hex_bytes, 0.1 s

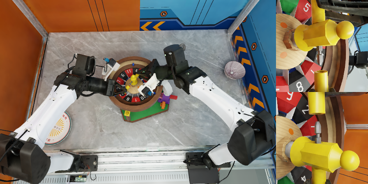R 11 633 328, -81 53 25, -45 -83 32, 14. L -59 634 252, 85 52 3, 49 -78 -40, 14. Camera 837, 0 93 36, 100 0 0

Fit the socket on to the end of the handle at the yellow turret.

800800800800800800FFF8007FA801800800800FFF
